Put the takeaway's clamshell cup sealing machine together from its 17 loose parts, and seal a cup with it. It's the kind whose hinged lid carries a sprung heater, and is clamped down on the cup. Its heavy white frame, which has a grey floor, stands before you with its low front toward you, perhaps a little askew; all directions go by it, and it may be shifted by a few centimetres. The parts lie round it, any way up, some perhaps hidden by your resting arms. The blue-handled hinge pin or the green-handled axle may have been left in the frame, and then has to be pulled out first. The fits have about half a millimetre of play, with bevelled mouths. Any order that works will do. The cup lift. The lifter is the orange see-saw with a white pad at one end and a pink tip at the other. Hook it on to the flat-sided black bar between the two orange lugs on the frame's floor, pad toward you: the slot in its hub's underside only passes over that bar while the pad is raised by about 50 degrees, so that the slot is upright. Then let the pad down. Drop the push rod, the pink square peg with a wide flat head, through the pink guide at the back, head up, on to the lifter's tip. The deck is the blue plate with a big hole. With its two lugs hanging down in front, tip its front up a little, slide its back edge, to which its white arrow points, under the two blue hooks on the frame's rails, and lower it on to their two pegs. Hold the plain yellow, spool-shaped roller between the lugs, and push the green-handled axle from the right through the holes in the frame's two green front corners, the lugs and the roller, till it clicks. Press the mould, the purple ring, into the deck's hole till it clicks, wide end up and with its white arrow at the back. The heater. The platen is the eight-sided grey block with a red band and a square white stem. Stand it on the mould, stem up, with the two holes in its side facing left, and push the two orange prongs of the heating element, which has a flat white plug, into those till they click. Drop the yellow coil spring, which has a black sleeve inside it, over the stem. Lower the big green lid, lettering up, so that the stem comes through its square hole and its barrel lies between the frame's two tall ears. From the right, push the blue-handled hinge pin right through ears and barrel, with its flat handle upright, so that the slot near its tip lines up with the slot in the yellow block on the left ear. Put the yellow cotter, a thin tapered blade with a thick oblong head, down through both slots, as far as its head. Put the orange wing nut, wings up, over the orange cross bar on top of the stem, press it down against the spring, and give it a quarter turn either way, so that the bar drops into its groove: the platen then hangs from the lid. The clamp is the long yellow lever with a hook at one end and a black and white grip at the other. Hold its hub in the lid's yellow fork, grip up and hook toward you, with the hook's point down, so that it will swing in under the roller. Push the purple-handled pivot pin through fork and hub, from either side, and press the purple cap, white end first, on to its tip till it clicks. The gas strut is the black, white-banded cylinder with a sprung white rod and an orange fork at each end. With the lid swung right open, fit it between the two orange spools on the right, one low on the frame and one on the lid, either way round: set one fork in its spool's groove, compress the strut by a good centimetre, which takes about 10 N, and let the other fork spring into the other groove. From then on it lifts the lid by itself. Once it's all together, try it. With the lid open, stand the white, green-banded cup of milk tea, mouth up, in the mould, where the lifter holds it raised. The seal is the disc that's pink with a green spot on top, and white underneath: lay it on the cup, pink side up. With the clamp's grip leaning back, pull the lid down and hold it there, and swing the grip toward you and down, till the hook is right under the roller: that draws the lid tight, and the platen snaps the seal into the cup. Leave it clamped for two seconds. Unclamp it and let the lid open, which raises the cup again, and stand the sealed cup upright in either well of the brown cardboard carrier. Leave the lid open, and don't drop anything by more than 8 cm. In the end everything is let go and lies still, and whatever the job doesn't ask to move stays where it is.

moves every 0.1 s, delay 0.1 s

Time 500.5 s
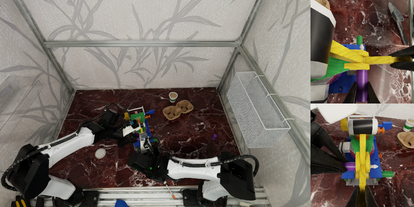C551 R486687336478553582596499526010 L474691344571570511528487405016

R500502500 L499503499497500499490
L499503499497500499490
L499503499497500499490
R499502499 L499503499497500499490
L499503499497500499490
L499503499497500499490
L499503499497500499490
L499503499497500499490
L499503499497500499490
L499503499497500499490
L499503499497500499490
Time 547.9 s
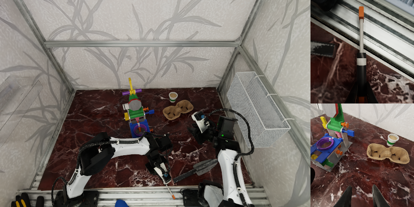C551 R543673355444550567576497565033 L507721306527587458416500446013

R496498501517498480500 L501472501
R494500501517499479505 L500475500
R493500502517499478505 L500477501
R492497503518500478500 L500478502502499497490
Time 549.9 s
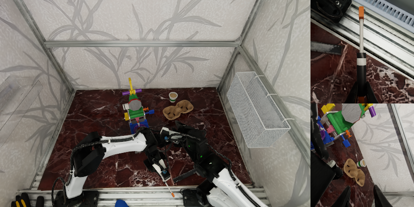C551 R522661350464530588536417543038 L506710307528587459416502446013

L500503500
L500503500
L500503500
L500503500
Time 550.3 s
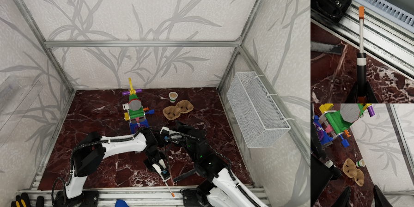C551 R523661351465529589537417542038 L506710307528587459416501446013

L500503500
L500503500
L500503500
L500503500
L500503500
L500503500
L500503500
L500502500
L500502500
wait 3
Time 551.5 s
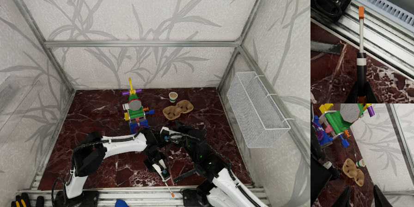C551 R523661351465530589536417542038 L506711307527587459416501446013

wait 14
R514500503
R529500507
R540500509
R536501506501496499500
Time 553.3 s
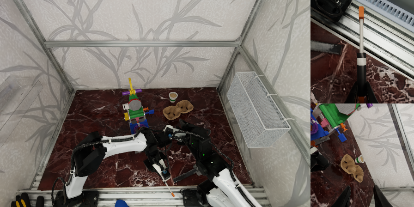C551 R530662354470530590539417541038 L506711307527587459416501446013

R529502504501492499500 L500490499
R526504504500490498500 L499480499
R511503501500490499500 L492473504497493500490
R496502499500489499500 L484469507494485501490
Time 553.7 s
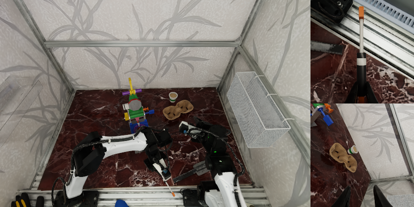C551 R545661356474529592541417537038 L506710308527587459416501446013

R485500497500489500500 L474464513491480501490
R490499498500493500500 L469459513490479500490
R494499499500495499500 L473463508490482499490
R496500499500497499500 L473467506489484499490
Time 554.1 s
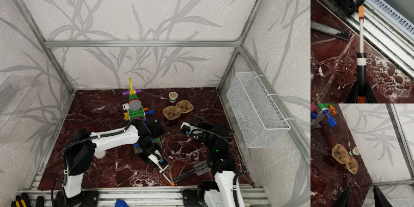C551 R545661356468529590538417540038 L499701315534586461428497431013

R497499500 L472468506488484500490
L472470507489485500490
L471467509489484499490
R499498500 L472465508488484498490
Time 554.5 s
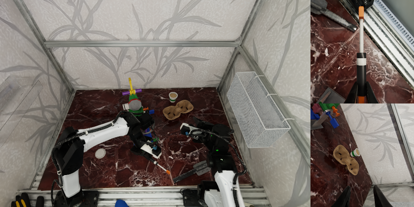C551 R544662356466530589537417541038 L492695321539583461440491420013

R499497500 L475467506488485498490
R492495498505499496500 L476465509488484498490
R484494496509499491500 L478462511488484498490
R485493496510500490500 L483463509490486497490
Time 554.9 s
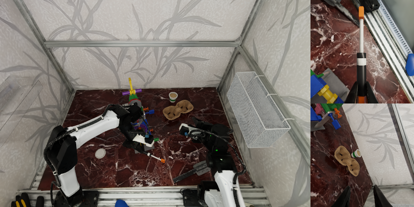C551 R542662356464530588534416542038 L483688328546579461457481412013

R483495496512503489500 L485463509490486496490
R480495497513505489500 L487464507489486496490
R476496497512505489500 L488465507489486496490
R477492498513508490500 L490466508488485496490
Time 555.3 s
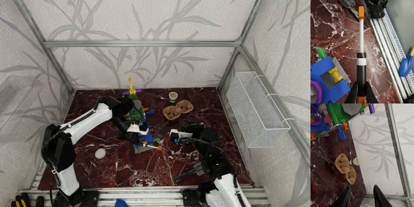C551 R530660351459526587521409537038 L477680335553576463472474408013

R480488500514511490500 L492469508487485497490
R479491501513511491500 L494471508486486497490
R480492503513512491500 L497474509486485497490
R480489503514512492500 L499478509484485497490
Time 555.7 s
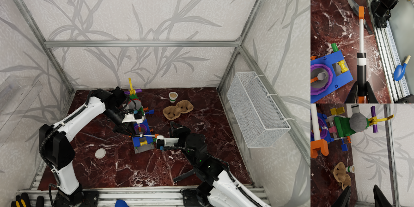C551 R516659348458522588509404528038 L474671341560572466486468406013

R480486502515511493500 L500480508484485497490
R478482503516510493500 L503479509484485497490
R476478504517509494500 L506479509484484496490
R477475505517508495500 L508480508484485496490
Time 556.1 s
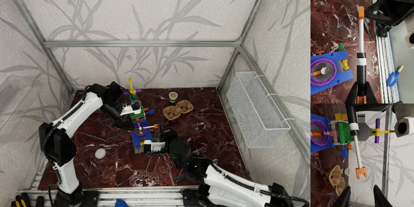C551 R504661346461519590496402519038 L473666346566568468501458409013

R480471511518507496500 L511481509483484496490
R486470516518507497500 L513481510483484495490
R490470516516506499500 L513483508485486495490
R497475511512505502500 L515484507486486495490
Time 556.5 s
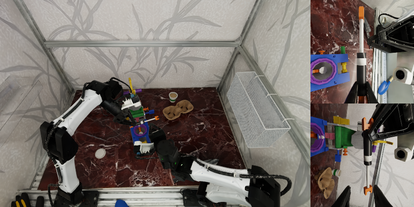C551 R495661348463513592484402508038 L475663349571564470513447416013

R503477506509504504500 L516485508487487494490
R506480504507504505500 L517486508489488494490
R507484504505504505500 L516487506491490494490
R507487504503504505500 L514489503494493494490
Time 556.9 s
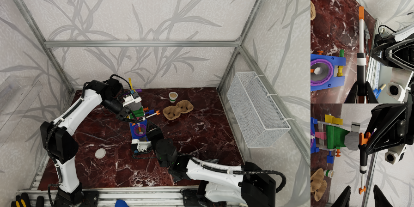C551 R492657349464507593482402500038 L478660352576559473524436427013

R507489504503504505500 L514490501493493494490
R506491502502504504500 L514491499492493494490
R504493501502503503500 L514490498491492494490
R503496501 L515487496492492493490
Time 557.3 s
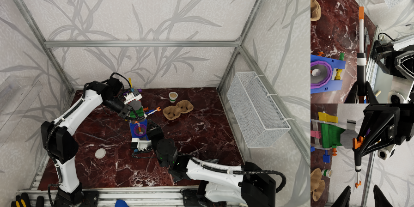C551 R493655350466504594485401498038 L480661355579556476531430436013

R502498501 L512484494496495493490
L509481493500498493490
L507480492502500493490
L506482491503501494490
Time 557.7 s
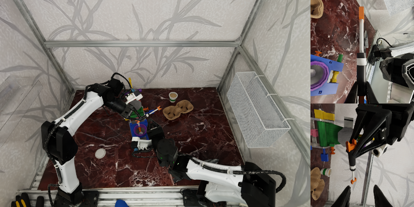C551 R494654350467502594486401498038 L482661356581554478535425443013

L505483490503502494490
L505484490503502494490
L504485491503502495490
L503491495502501497490
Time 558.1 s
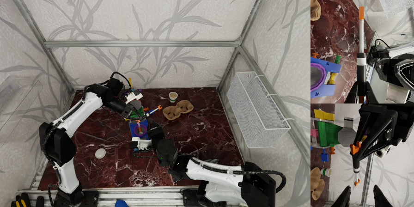C551 R494654350467502594486401498038 L482659356583552479533425443013

L502497499
L501502501
L500503501
L500503500
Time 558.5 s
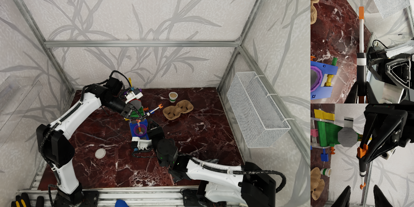C551 R494654350467502594486401498038 L483656354584550479530425441013

L500503500
L500503501
L500502501
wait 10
R497501508
R495501515499499499500
R493501520
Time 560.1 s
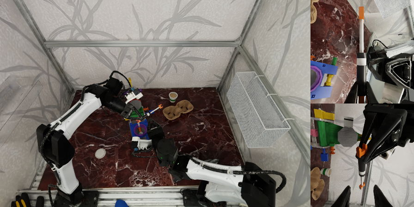C551 R494654351467503595486401498038 L483657354584550479530425441013

R491502515
R490503511500497499500
R490502510500497500500
R491500511
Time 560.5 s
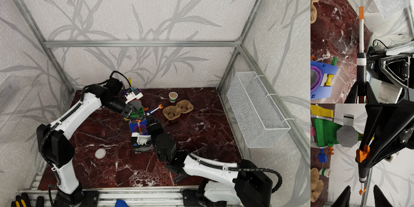C551 R493655355468504595485401499038 L483657354584550479530425441013

R492498511
R492497510501498502500
R493497510502498502500
R492496509502498502500
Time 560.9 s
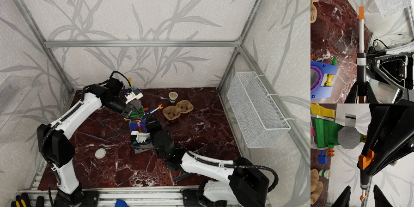C551 R492656359467506594483401500038 L483657354584550479530425441013

R493496507502498503500
R494495504502498503500
R496494503502499503500
R496495503502499503500
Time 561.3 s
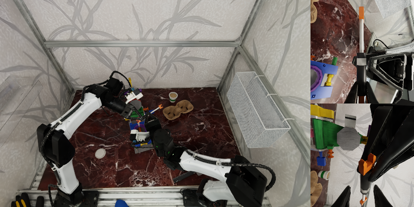C551 R491656360467505594483401500038 L483657354584550479530425441013

R496495503502499503500
R497495503501499503500
R497496502
R498497501
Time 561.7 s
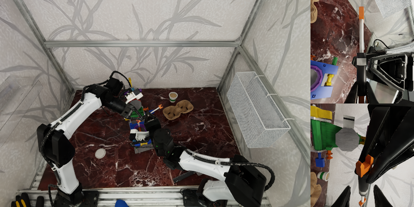C551 R491656360466504594484401499038 L483657354584550479530425441013

hold
hold
hold
R501501500500500500462
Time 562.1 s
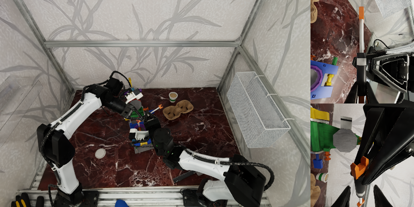C551 R490655361465503594485401498038 L483657354584550479530425441013

R501501500500500500462
R500500500500500500485
R500499499500500500488
R500499499500500500488
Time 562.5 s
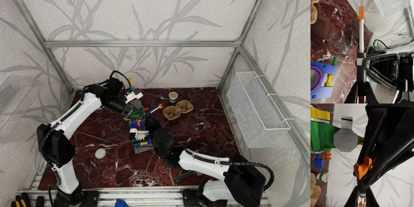C551 R490655361466504594485401499013 L483657354584550479530425441013

R500499499500500500488
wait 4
L499501499500500500514
L499501499500500500512
L499501499500500500510
hold
L492495501
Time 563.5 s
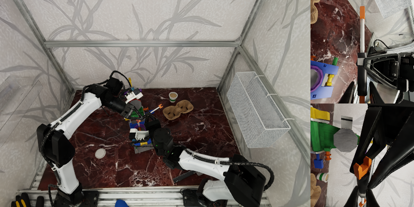C551 R490655361466504594485401499013 L483657354584551479530425441024

L484491503
R501500501494501504490 L477486505
R501501501487501509490 L473482509
R500503502482502513490 L472484508504498500500
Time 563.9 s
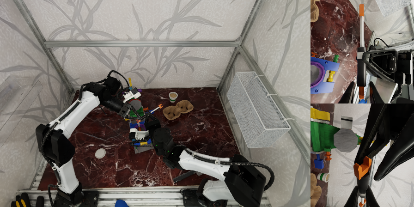C551 R490655361466505594487401500013 L479655355583552479531426441024

R500508502478502514490 L473488505507496501500
R500517503475501514490 L469496501512493503500
R501520504474501514490 L463500499518490504500
R501522503474501513490 L457502499523488504500
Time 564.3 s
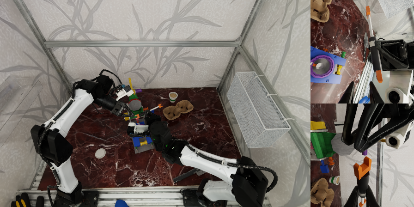C551 R490652362466515593503402517013 L471655356582555485536429440024

R500523502475501512490 L456502504527488504500
R499523501478500510490 L465503509524490503500
R499525501479500509490 L465507512522491503500
R498527502479500508490 L464510512522492503500
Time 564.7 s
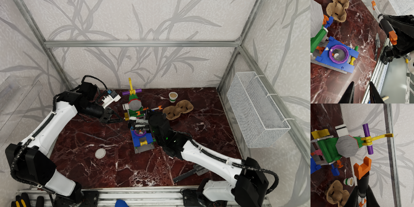C551 R490652364464527589516408535013 L458658353580560504547442433024

R497525503480500508490 L461511510521492504500
R496524504480500508490 L460508508523492504500
R496523503480500509490 L460507507524492504500
R496522503480500508490 L461508507523492504500
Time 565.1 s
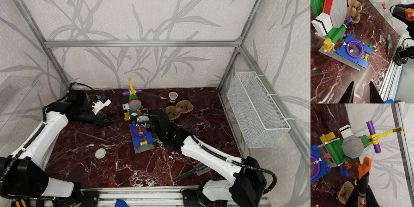C551 R490655365462537584525416549013 L446665353576562519555454431024

R497523503479500509490 L460508507523492505500
R497523504478500510490 L460508508524492506500
R497523503480500509490 L464507508522493506500
R495524503478500510490 L463506508524492507500
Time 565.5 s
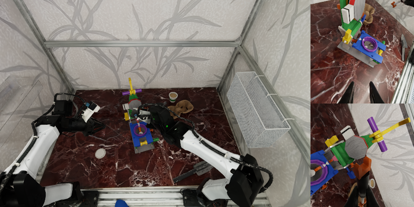C551 R490657368458546578534428560013 L434671352570561536564467431024

R495525503476499512490 L461506508527491507500
R495526505474500513490 L465505507528489508500
R495527505473500514490 L472499508530489508500
R493527503472499515490 L484491512524493507500
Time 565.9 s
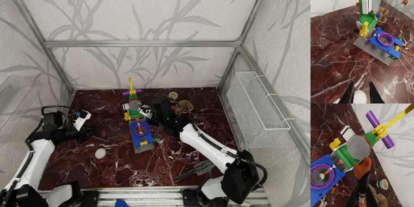C551 R490660371453554570543444571013 L423677350562557554573483434024

R493527503471499515490 L488487514518495505500
R493527503471499516490 L491486515512497503500
R492526503471499516490 L493489511508497502500
R492527502471498516490 L494492508506497501500
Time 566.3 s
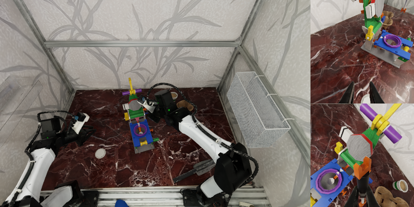C551 R489664375446560558551468580013 L421676351558552563575496434024

R492527502471498516490 L494493507505497501500
R493526502471498516490 L495494505504498500500
R492526501470498516490 L497495503503498500500
R492526502470498517490 L499497501
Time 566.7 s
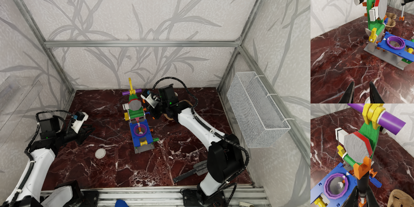C551 R489668380437563545555495583013 L420675353556550566577499436024

R492526501470498517490
R493529504471498516490
R493531506472498515490
R493535506479498511490
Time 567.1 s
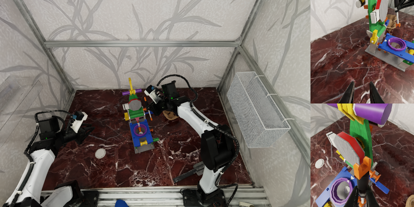C551 R488673384429562534555519581013 L419674353555549568577500437024

R494536503485498507490
R494530499490497505490
R496526494493497504490
R499527490494497503490
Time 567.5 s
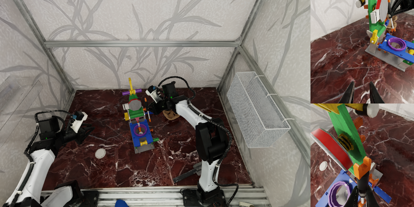C551 R487680388425560526554533578013 L419674353555549568577500437024

R501530487493498502490
R501526488493498501490
R501521489494498501490
R500518489495498502490
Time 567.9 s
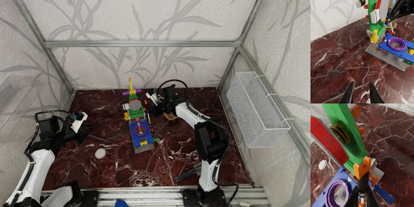C551 R487684387424560525553535577013 L419674353555549568577500437024

R501522487495498501490
R502522486494498501490
R501518486495498502490
R501514488496498502490
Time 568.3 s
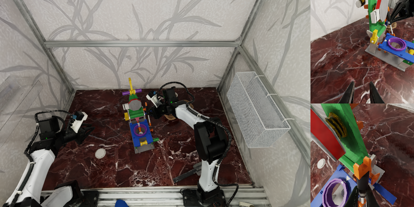C551 R487688386424560525553535577013 L419674353555549568577500437024

R500511489496498502490
R500507490496498502490
R500506490496498502490
R500507489495498501490
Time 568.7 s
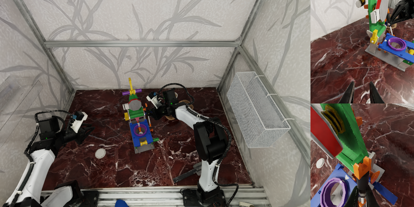C551 R487689385424560525553535577013 L419674353555549568577500437024

R500507489495498501490
R500506490496498501490
R500505492497498501490
R501502495
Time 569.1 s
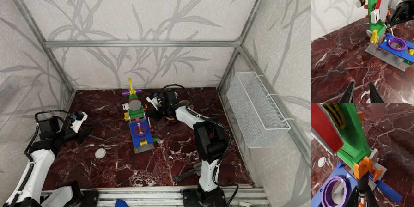C551 R487691383423560523552537577013 L419674353555549568577500437024

R501500498
hold
hold
hold
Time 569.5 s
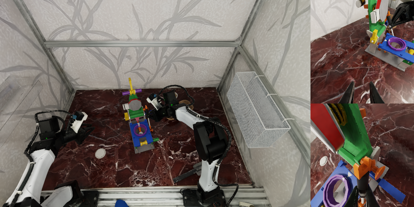C551 R487691383423559522551539577013 L419674353555549567577500437024

hold
hold
hold
hold
hold
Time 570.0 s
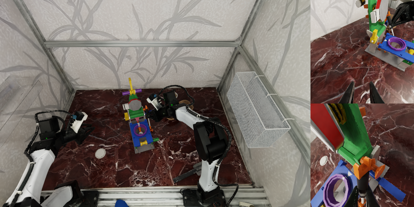C551 R487691382423560521551539577013 L419674353555549567577500437024

R501500499
R503501498500501500490
R503501498
R502501499
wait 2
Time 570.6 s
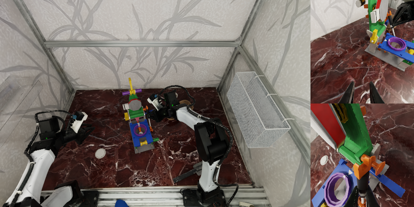C551 R488691382423560521552539576013 L419674353555549567577500437024

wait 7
R499500502
R499501502
hold
hold
hold
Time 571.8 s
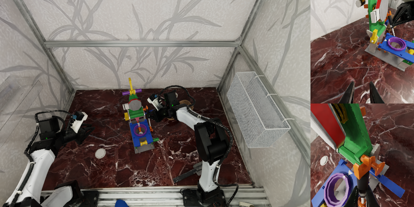C551 R488691382423559522552539576013 L419674353555549567577500437024

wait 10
R501503499
R501505498
R501507496
R501509495
R502510494
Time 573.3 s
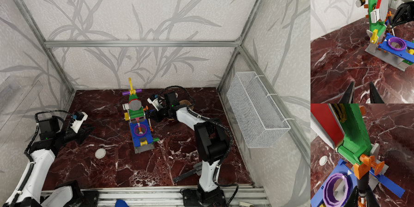C551 R488691382423559522552539576013 L419674353555549567577500437024

R501508495
R501506495
R501504496
R500500500
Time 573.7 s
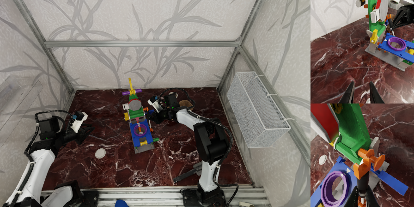C551 R489694381423560522552540575013 L419674353555549567577500437024

R500500500500500500490
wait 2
R501503498
R501505497499500499490
R501507496
R501508495
R501506496
R501503498500500500490
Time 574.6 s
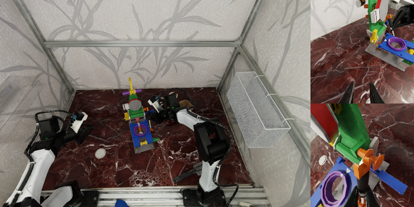C551 R489694381423559522553540575013 L419674353555549567577500437024

R501503498
R500503498
R500503498
R500503498
R500503498
R500503498
R500503498
R500500500
hold
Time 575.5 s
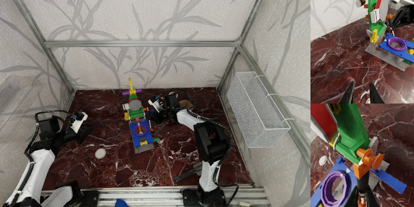C551 R489694381422559523553541575013 L419674353555549567577500437024

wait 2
R501505496498499499490
R502510492497499498490
R502515488496498497490
R503518485494498496490
R503520484494498496490
R503519484494498496490
R503519485494498496490
R503517486494498496490
R503517486494498496490
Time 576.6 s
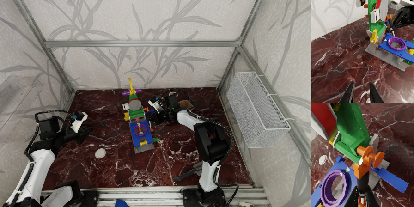C551 R489695380422559522552541575013 L419674353555549567577500437024

R503517487494498496490
R503517487494498496490
R503517487494499496490
R503517487493499496490
